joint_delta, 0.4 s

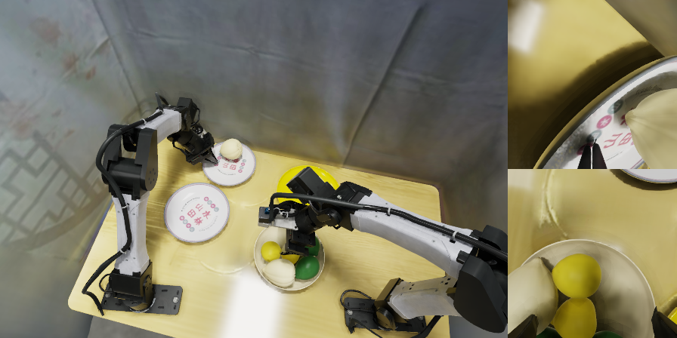R joints 50 81 55 -44 -18 -38, 157 -45 107, -3 46 -89, 100 2 -2, 85. L joints -5 130 97 -52 32 -27, 434 179 19, 2 -53 -85, 33 -80 51, 0. Camera -129 24 855, 54 2 -84, 6 -100 1

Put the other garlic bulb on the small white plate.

R564409452450530516501 L499507496496485500500
